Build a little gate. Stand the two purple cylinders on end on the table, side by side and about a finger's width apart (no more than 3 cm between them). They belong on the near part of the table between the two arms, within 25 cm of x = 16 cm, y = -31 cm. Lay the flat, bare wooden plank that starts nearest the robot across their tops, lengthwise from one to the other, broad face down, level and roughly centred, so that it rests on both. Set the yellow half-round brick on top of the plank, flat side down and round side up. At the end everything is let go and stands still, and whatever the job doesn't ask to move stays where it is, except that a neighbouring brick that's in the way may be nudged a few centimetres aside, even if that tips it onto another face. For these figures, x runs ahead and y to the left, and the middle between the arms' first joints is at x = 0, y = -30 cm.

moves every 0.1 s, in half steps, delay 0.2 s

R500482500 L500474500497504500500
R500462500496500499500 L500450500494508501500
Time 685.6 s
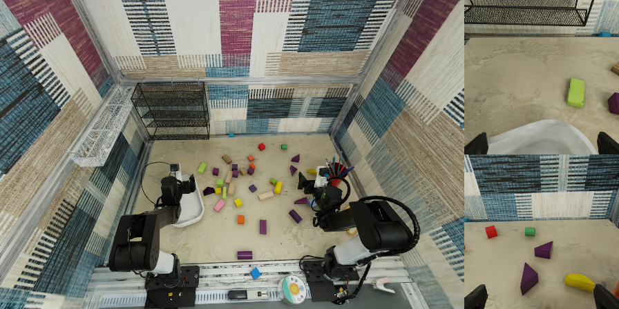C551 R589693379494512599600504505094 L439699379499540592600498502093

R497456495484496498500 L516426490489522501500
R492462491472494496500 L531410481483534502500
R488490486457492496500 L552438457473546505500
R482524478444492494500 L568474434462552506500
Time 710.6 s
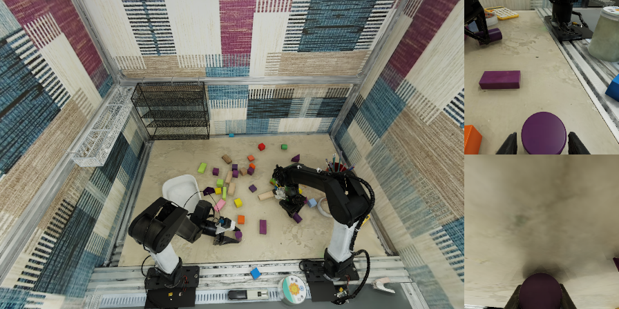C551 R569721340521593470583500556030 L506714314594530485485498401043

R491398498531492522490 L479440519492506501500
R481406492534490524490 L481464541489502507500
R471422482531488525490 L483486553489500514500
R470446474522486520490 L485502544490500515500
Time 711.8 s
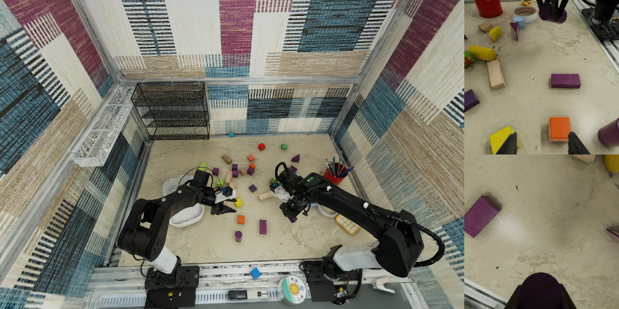C551 R556699332494599509575499566030 L503699342588547496495501400043

R432484499535498533490 L515518558494482533500
R428480504537498537490 L534516550493480535500
R423476508541500538490 L548518543490478538500
R430476508537500534490 L547518537490480533500
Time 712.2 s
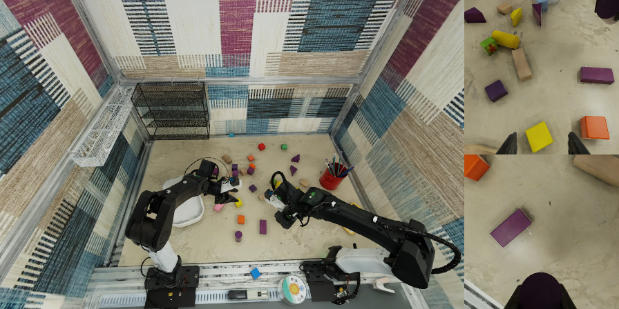C551 R547700327481596519571500570030 L505700353580559503502502400043

R424472509539500538490 L552516534491478534500
R420468511541502542490 L553520527489474537500
R427470509537502540490 L548518523491476534500
R421466509538502543490 L558518517491478534500
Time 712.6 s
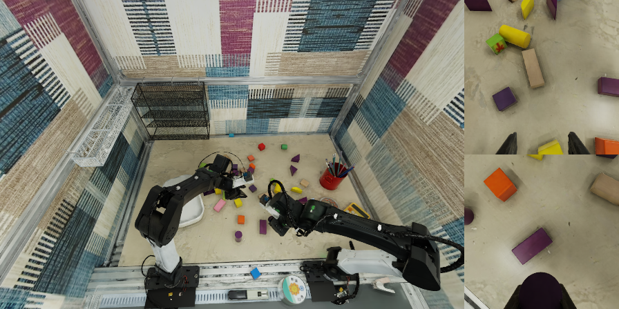C551 R539701324470591529568499573030 L515700359571570507509501400043

R414462511541502548490 L556520519490474538500
R423462510536502544490 L548520520490476535500
R421462509536502549490 L550524514490476535500
R423460513534504550490 L540530511488476534500
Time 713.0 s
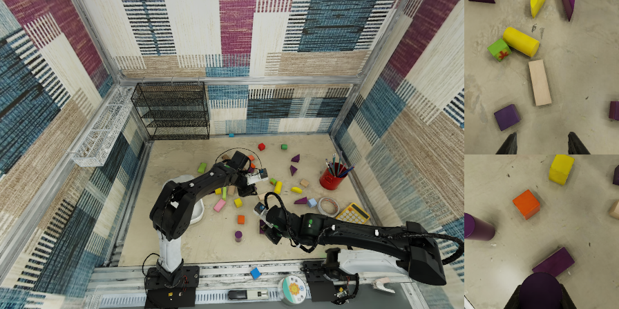C551 R530704320458582538565497576030 L527701362559580510517500401043

R424468509534502547490 L538532513488476534500
R439464513526504541490 L523530506490482528500
R448464517525504540490 L507534501492484527500
R457464519523504541490 L498538499491486524500
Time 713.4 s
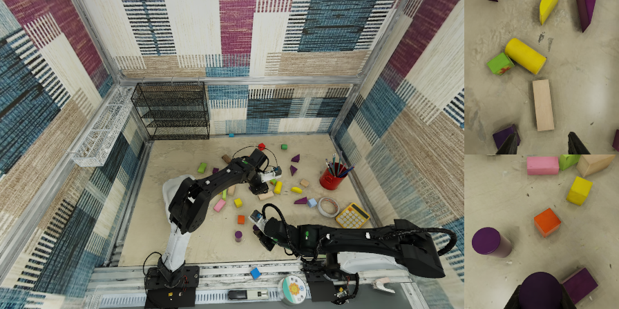C551 R523706318447572545562496578030 L537702364548587512525500403043

R463474514521502537490 L500538503494488521500
R466474511520502533490 L504538501495490519500
R463464511521500532490 L504534498495492516500
R463460511519500531490 L506528499497494513500
